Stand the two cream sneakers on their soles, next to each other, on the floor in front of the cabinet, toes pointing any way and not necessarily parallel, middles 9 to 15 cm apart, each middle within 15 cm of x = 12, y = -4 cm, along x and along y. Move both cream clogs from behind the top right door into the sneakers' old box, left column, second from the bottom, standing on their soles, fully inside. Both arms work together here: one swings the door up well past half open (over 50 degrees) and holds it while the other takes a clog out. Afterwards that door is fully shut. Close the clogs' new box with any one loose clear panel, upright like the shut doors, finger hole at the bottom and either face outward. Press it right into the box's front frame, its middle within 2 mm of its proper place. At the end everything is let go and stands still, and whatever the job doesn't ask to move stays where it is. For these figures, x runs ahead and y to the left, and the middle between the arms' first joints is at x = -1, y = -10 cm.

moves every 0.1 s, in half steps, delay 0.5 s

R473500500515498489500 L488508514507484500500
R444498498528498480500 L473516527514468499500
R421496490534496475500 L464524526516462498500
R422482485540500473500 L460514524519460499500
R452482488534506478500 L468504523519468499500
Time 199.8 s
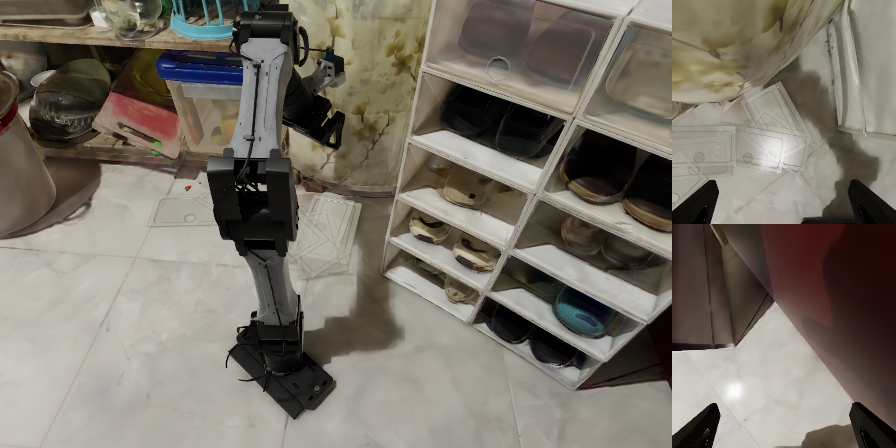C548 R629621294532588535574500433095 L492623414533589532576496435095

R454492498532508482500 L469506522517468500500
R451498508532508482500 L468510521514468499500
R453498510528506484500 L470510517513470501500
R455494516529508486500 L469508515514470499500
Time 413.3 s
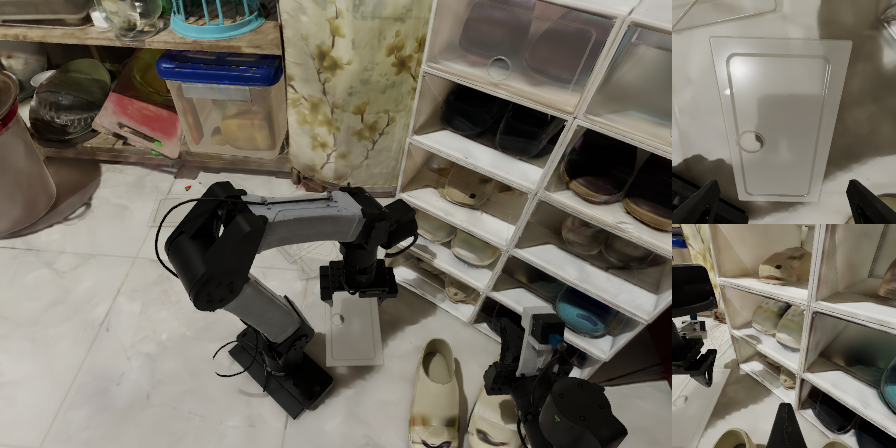C548 R563644330493515599600500507000 L510682360499600500600501507092

L515518504503502493500
L529534509505504489500
L530534508505504489500
L531536505504504492500
L530534503504506492500
L524534500501504494500
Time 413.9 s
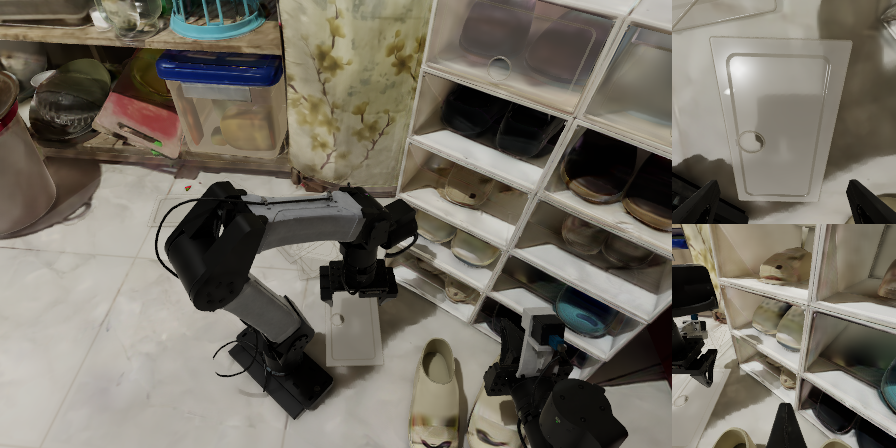C548 R563644330493515599600500507000 L510682360499600500600501507092

L517530500
L513524501502502496500
L512516499
L510516500
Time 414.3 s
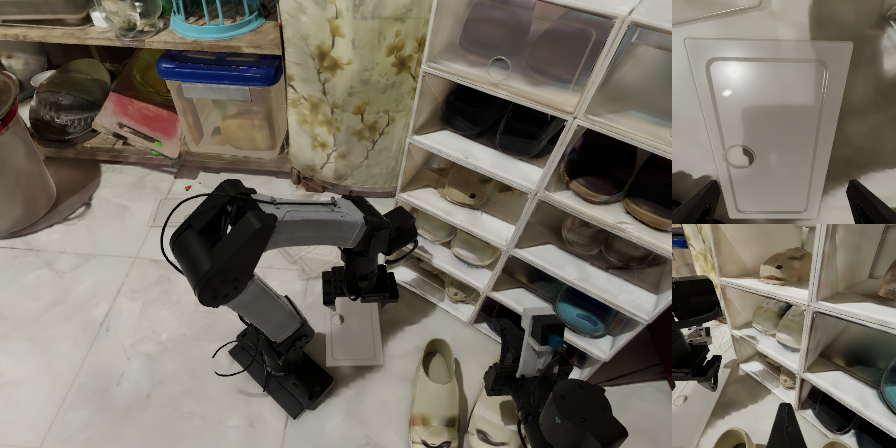C548 R563644330493515599600500507000 L512687361500600501600499505092

L511516502
L508518501
L506518498500500500500
L504516499
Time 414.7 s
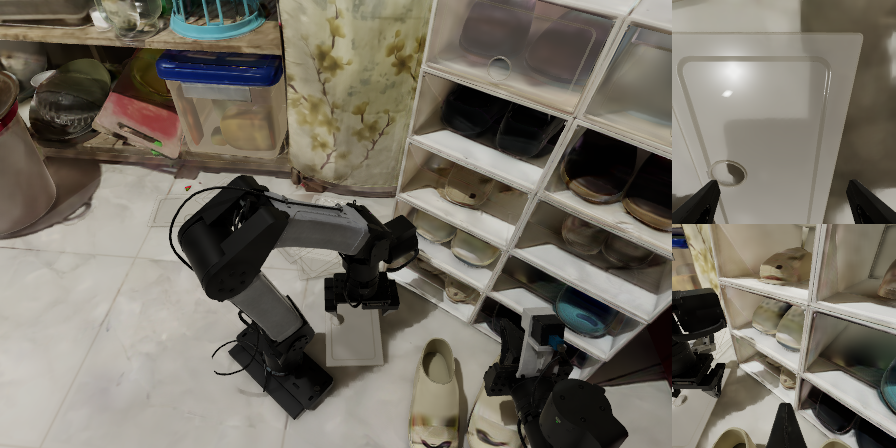C548 R563644330493515599600500507000 L512692360501600501600499504092

L503516498498500501500
L503512498
L503510498
L502510496498500501494
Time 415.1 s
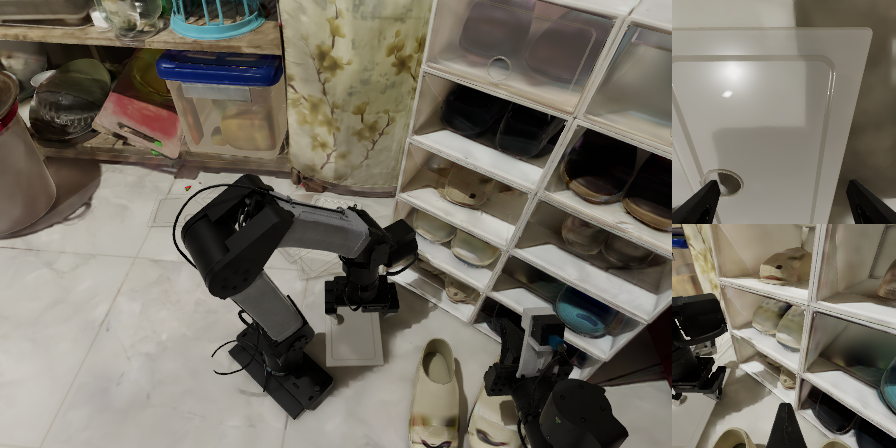C548 R563644330493515599600500507000 L512694360501600501600499504092

L502510496498500501494
L502510496498500501489
L502510496498500501489
L502510496500500500489
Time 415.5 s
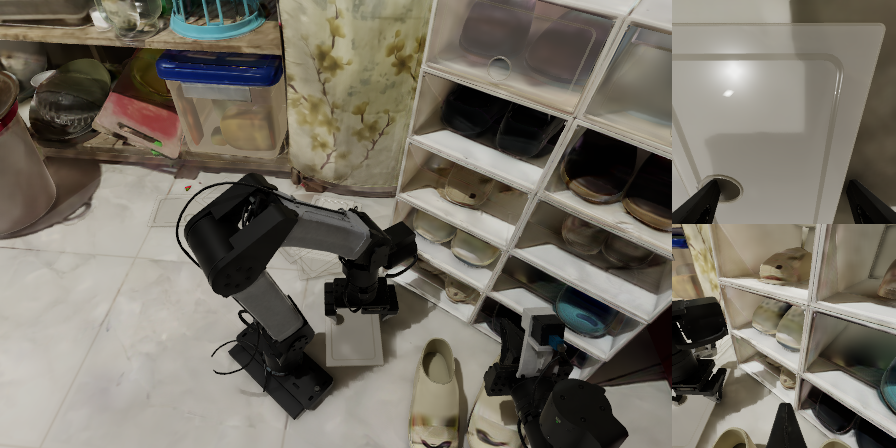C548 R563644330493515599600500507000 L512695360500600500600500504092

L502510496500500500489
L499510496498500501489
L499508496498500501489
L499508496498500501489
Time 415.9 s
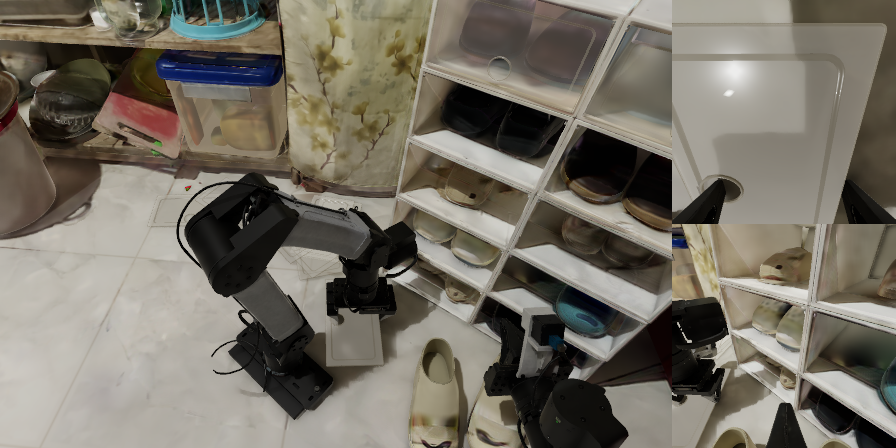C548 R563644330493515599600500507000 L512695360500600500600500504082

L498506497500500500494
L498506497498500501494
L498508497498500501494
L498508497498500501504
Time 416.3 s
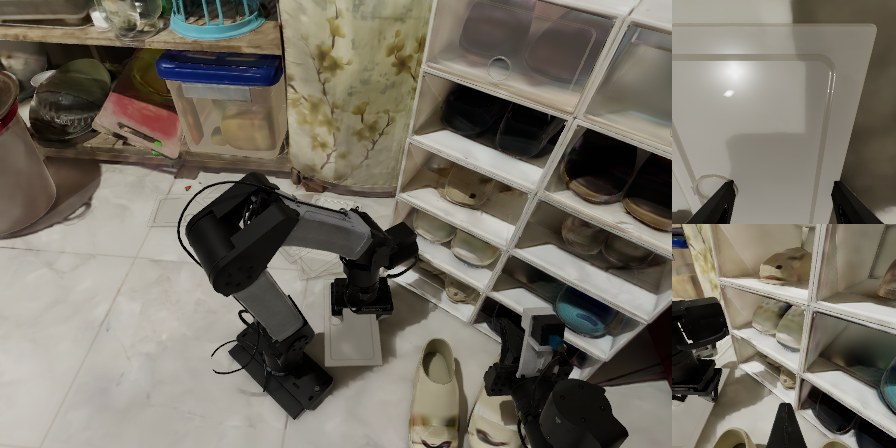C548 R563644330493515599600500507000 L512695360500600501600500504070

L498508497
L498508497
L498508497
L498508497
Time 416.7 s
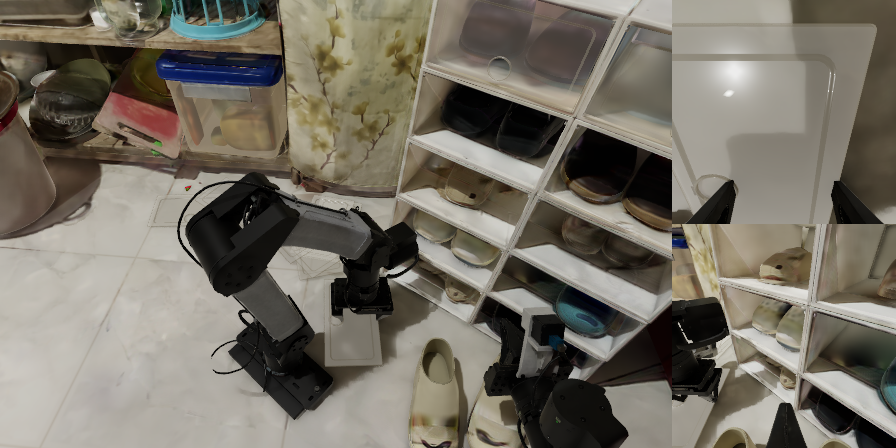C548 R563644330493515599600500507000 L512695360500600501600500504070

L498508497
L498508497
L498508497
L498508497
L498508497
L498508497
L498508497
L490488490496498505500
L481468484491496509500
L487436482496484501500
L495404484501472492500
L514380492512464479500
L519372496514460475500
L520380498514460472500
L521386502515462469500
L527402507520466466500
L533414515523468461500
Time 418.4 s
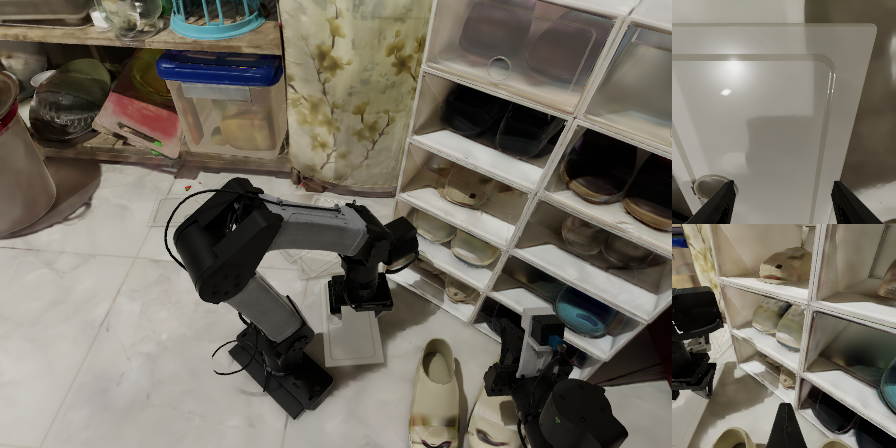C548 R563644330493515599600500507000 L512688358502600501599498511070

L536428519525470460500
L540430525527470456500
L544430527530470453500
L544432530530470453500
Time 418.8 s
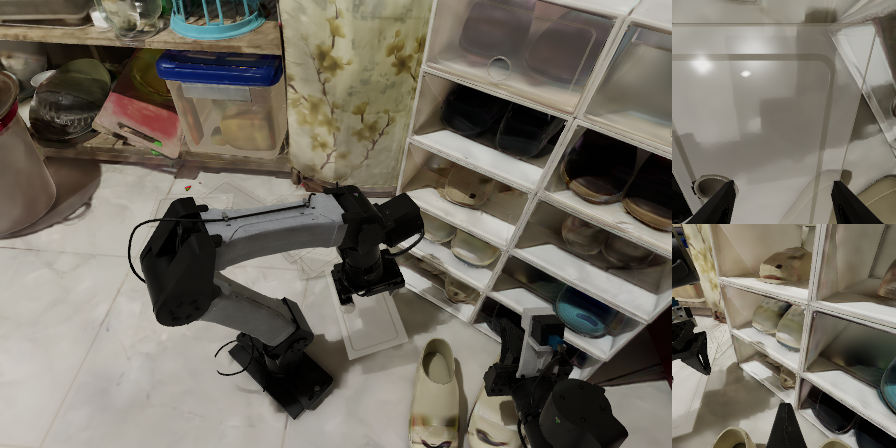C548 R563644330493515599600500507000 L517671358518598509595481526070

L541434530530468453500
L539434531529468452500
L541430530530468449500
L541426530530468446500
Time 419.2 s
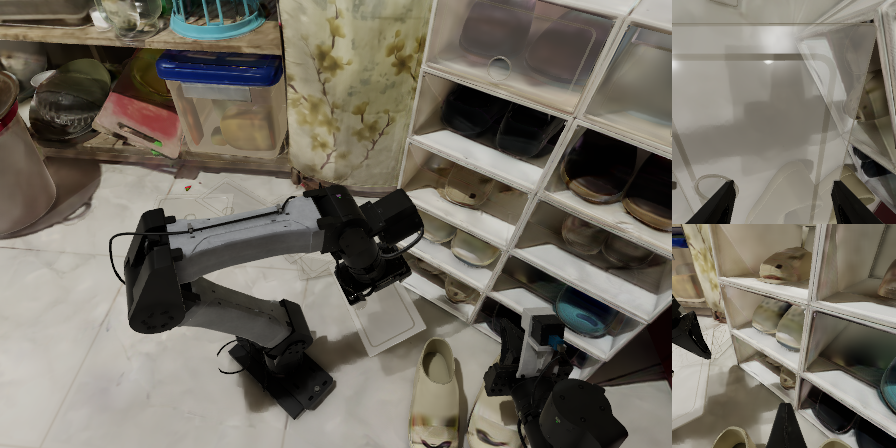C548 R563644330493515599600500507000 L522663357532593520586463534070

L541422530530468446500
L539418531529466444500
L538414529528466443500
L537412527528468443500
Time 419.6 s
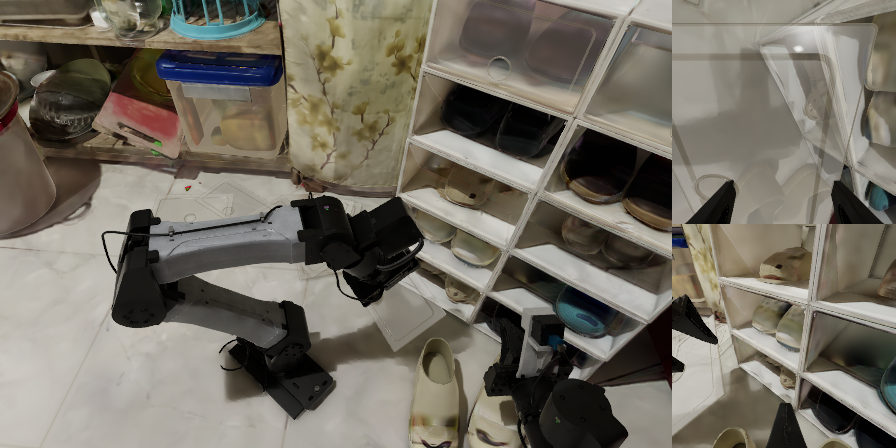C548 R563644330493515599600500507000 L527657358545582534574444537070

L536414526528470443500
L533414525528472443500
L527420527529474444500
L518426529529476447500
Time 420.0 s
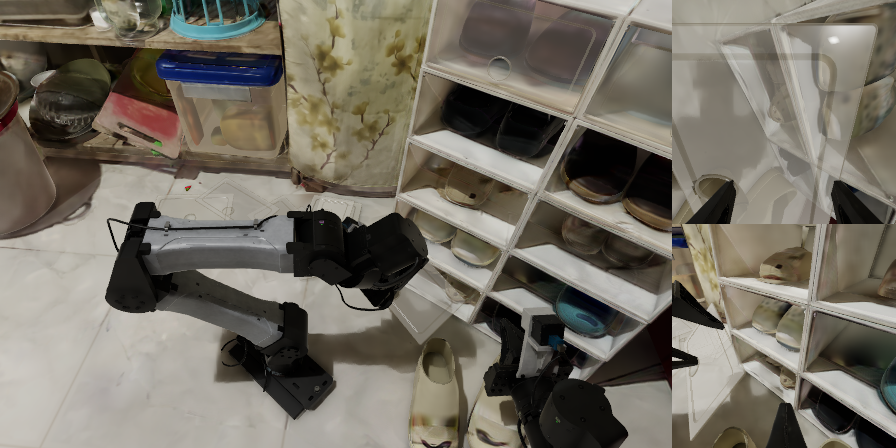C548 R563644330493515599600500507000 L533652359556568548558427535070

L512434531529476452500
L507436530530478453500
L506438528530480456500
L503436528528482457500
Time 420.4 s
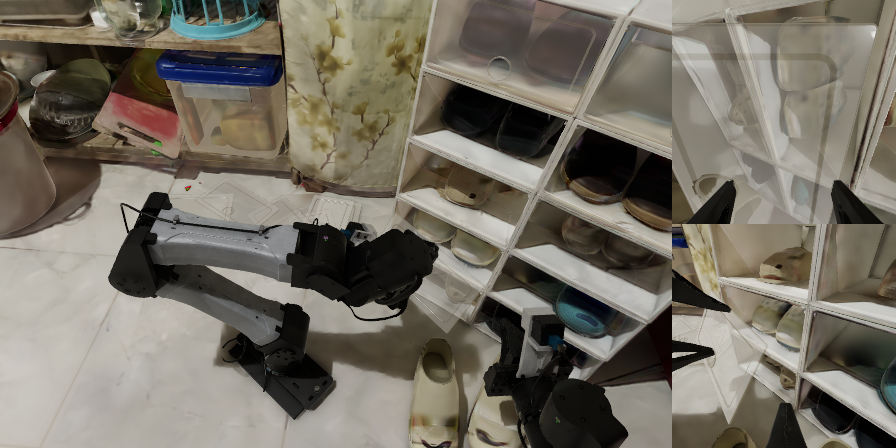C548 R563644330493515599600500507000 L538646360563550560540413530070

L503434525526484457500
L502436523524484458500
L501438522522484459500
L500440520520484463500
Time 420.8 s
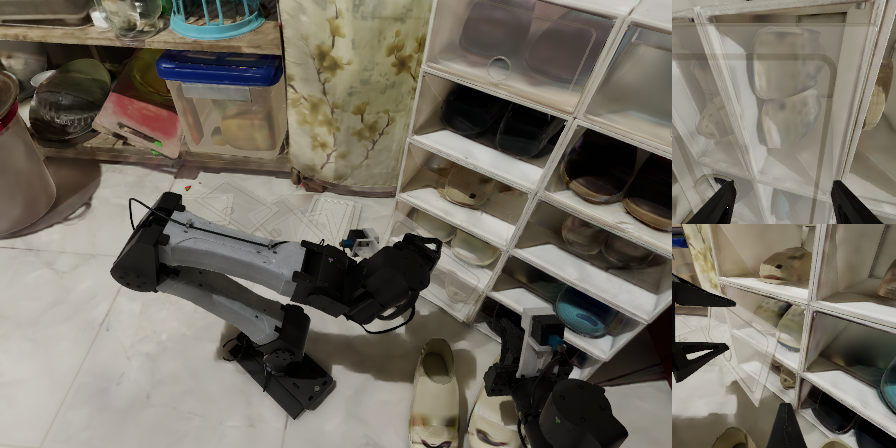C548 R563644330493515599600500507000 L541646362564532570525405521069

L498446518517486468500
L496452515511488475500
L493460515508490480500
L493468515507492485500
